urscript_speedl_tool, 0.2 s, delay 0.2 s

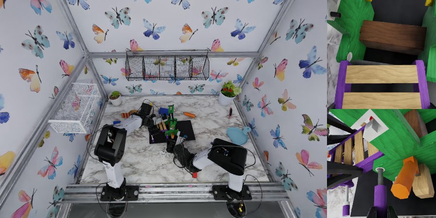R 32 824 405, -46 34 82, 73 67 13, 12. L -33 807 502, 54 80 26, 29 12 -95, 83. Camera 881, 0 78 63, 100 0 0

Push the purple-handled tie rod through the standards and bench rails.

speedl(in_tool([0.010, -0.028, 0.001, -0.21, -0.07, 0.07]), a=5) # right
rq_move(255) # right
speedl(in_tool([-0.002, 0.002, 0.001, -0.01, 0.00, -0.02]), a=5) # left
rq_move(142) # left
